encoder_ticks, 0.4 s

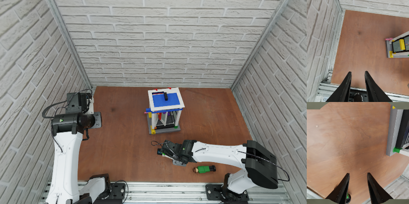R joints 66 91 54 -47 23 -18, 175 -74 68, 39 -7 -92, 91 -13 40, 39. L joints 8 63 79 -73 0 0, 247 340 291, 54 7 -84, 14 -99 1, 28. Camera -121 68 897, 62 0 -78, 1 -100 1
2801,3079,2660,1512,2310,1848,39,2142,2770,2947,1216,2047,2046,28

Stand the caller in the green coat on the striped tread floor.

2799,3084,2706,1273,2198,1767,40,2142,2770,2947,1216,2047,2046,28
